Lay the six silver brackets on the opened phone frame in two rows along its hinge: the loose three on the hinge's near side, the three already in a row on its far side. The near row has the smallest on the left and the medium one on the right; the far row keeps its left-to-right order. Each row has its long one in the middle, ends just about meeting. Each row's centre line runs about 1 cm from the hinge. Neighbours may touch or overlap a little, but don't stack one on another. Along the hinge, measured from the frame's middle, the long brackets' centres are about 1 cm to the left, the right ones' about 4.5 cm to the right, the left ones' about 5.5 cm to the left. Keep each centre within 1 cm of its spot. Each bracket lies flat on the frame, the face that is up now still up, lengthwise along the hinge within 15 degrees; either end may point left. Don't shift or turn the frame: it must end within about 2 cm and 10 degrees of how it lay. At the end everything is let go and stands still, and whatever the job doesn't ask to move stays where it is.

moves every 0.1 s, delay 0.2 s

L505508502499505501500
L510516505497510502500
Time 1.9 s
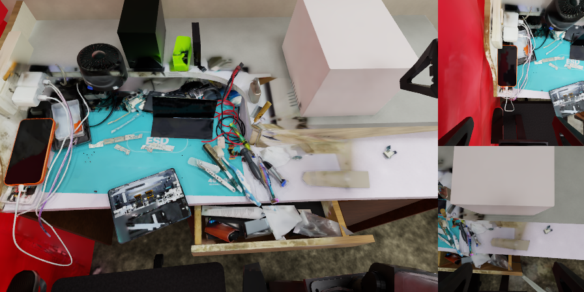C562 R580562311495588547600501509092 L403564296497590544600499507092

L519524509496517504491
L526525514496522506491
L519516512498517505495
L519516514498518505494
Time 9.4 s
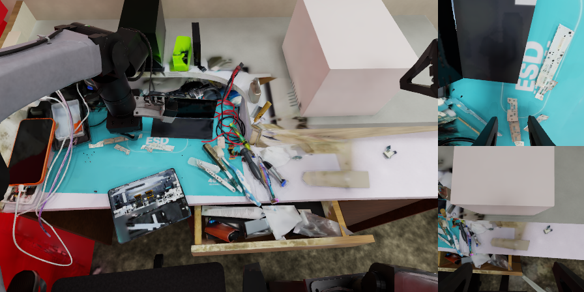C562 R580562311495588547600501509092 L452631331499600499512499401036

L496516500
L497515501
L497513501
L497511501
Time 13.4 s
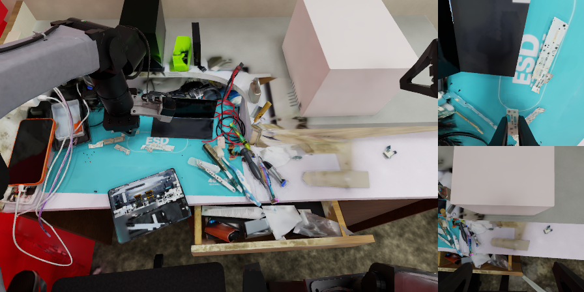C562 R580562311495588547600501509092 L451629331498600497512497401013

L501502501
L501502501
L501502501
L500502501
L500502501
L500502501
L501502501
L501502501
L500502501
L504494495500498499500
L509486488500496499500
L517484476500494500500
L523484464500492500500
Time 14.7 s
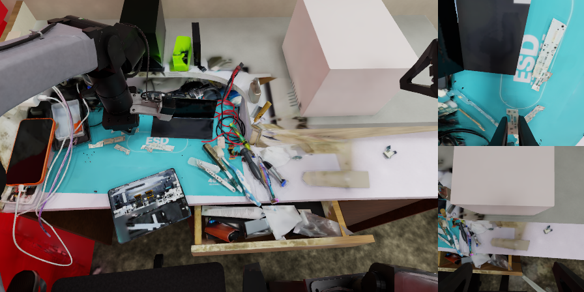C562 R580562311495588547600501509092 L451628331498600498512498401013

L523490459499492500500
L522498459498491500500
L521504463499489500500
L522507464499489500500
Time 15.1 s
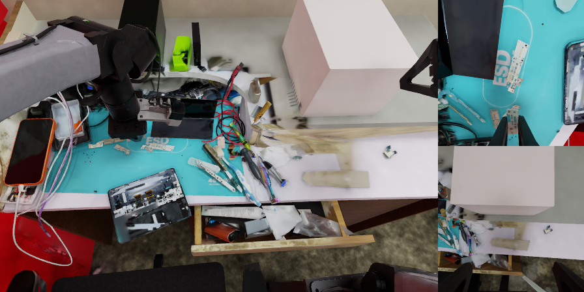C562 R580562311495588547600501509092 L458623322499600499516499401013

L525508464500489499500
L525509465501488499500
L523510466501488499500
L521511470501488498500
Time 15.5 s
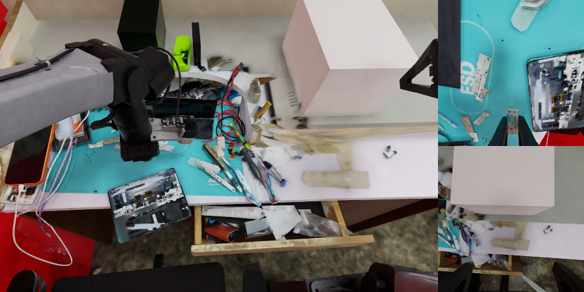C562 R580562311495588547600501509092 L465624310498600497522498402013

L518512476502489498500
L514512480501490498500
L512510484501492498500
L510508487501493498500
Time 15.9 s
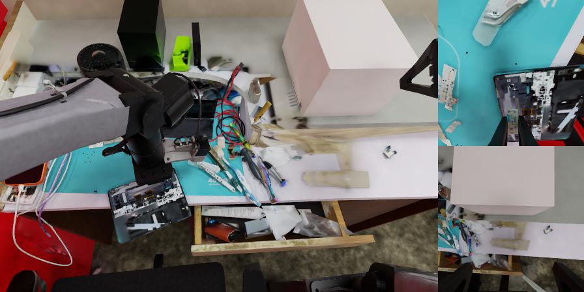C562 R580562311495588547600501509092 L470626301497600497528498404013

L507509490501495498500
L505509492501496498500
L503511493500497499500
L503511493500497499500
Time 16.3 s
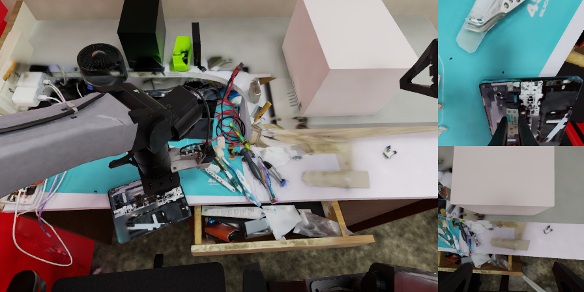C562 R580562311495588547600501509092 L473629297498600498533499406013

L504512493
L503513492
L502511493
L500510494
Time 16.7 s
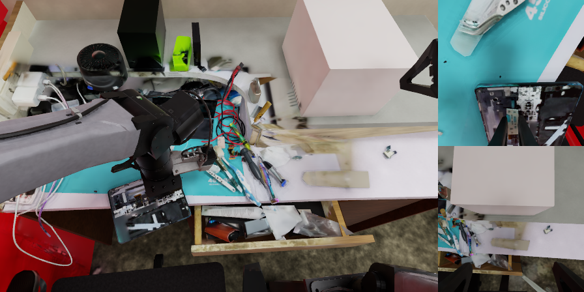C562 R580562311495588547600501509092 L474630296498600499534500406013

L500508495
L499508494
L499508494
L499508494
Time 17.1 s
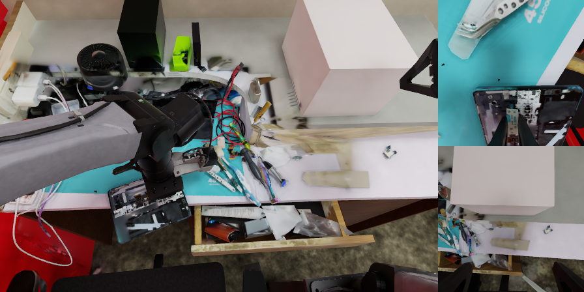C562 R580562311495588547600501509092 L475631296499600500534500406013

L500507494
L501504497
L501502498
hold
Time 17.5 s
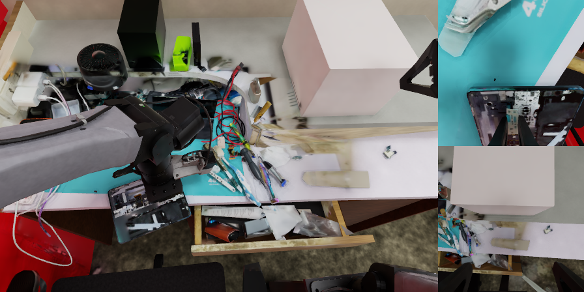C562 R580562311495588547600501509092 L474633295498600499535500406013

hold
hold
hold
hold
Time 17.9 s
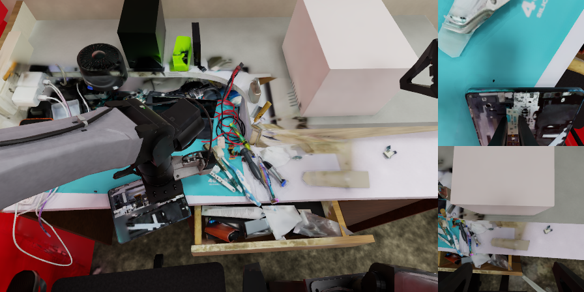C562 R580562311495588547600501509092 L474633295499600499536500407013

L500500500500500500514
L500500500500500500506
hold
hold
hold
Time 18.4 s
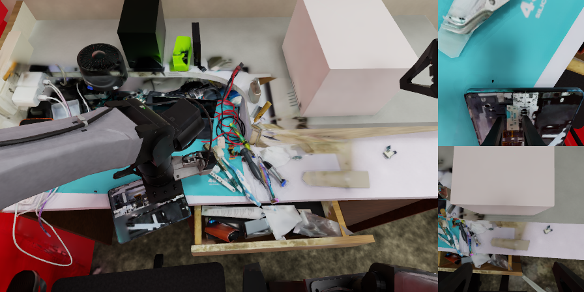C562 R580562311495588547600501509092 L474633295499600499536499407023

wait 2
L498491502500503500500
L496481504500507500500
L488477510500514500500
L482472517500521500500
L476473523501525499506
